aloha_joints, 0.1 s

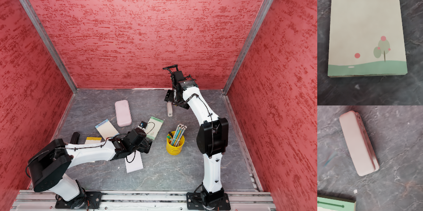R joints 18 118 116 -64 3 36, 472 -170 183, 39 4 -92, -30 -94 -17, 94. L joints -52 93 48 -4 -18 -20, 288 19 82, 62 -29 -72, -43 -90 -1, 94. Camera -114 -62 882, 63 0 -78, 1 -100 1
[-0.910, 1.625, 0.845, -0.075, -0.321, -0.347, 1.00, 0.310, 2.062, 2.016, -1.117, 0.056, 0.634, 1.00]

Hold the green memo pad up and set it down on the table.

[-0.909, 1.632, 0.868, -0.091, -0.344, -0.363, 1.00, 0.416, 2.264, 2.258, -1.374, -0.011, 0.826, 1.00]
